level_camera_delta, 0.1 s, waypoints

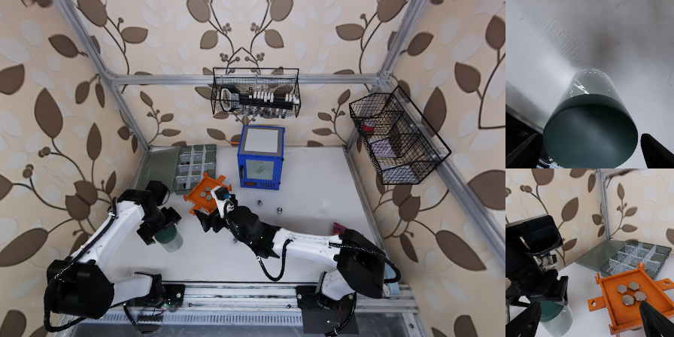R -159 639 361, -77 11 62, 63 21 75, 94. L -345 782 327, -3 100 1, 68 1 74, 94. Camera 895, -1 78 63, 100 2 0

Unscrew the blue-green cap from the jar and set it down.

R473517483505492501501 L501498500498500498501
